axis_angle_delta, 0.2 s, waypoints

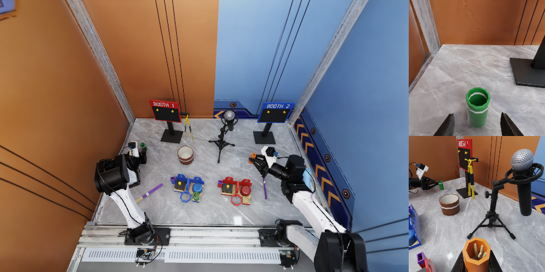R 300 -181 204, 64 75 -18, 76 -65 1, 21. L 442 431 61, 97 -1 -23, 0 -100 1, 48. Camera -122 41 892, 63 1 -78, 1 -100 -1

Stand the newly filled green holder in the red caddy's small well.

right position: 0.0 0.0 0.0; gripper: 1.5
left position: 0.4 0.1 0.9; rotation: 0.19 -0.98 -0.01 2.5
